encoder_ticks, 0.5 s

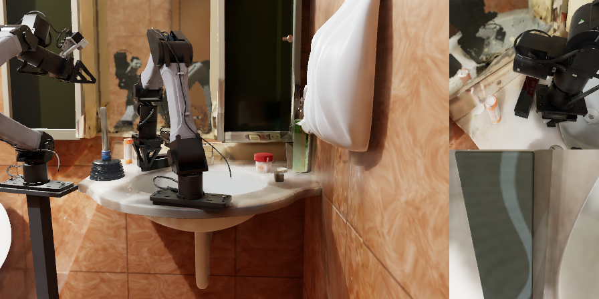R joints 42 110 73 -48 -4 76, 261 22 29, 1 12 -99, -57 -82 -10, 27. L joints 8 27 56 -60 35 20, 166 157 303, 77 -48 -43, -53 -85 -1, 59. Camera -885 -560 331, 95 26 -20, 26 -96 0
2522,3296,2881,1503,2008,2915,27,2133,2357,2690,1365,2452,2278,59

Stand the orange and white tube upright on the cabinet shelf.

2519,3270,2882,1484,2001,2910,42,2133,2357,2690,1365,2452,2278,60
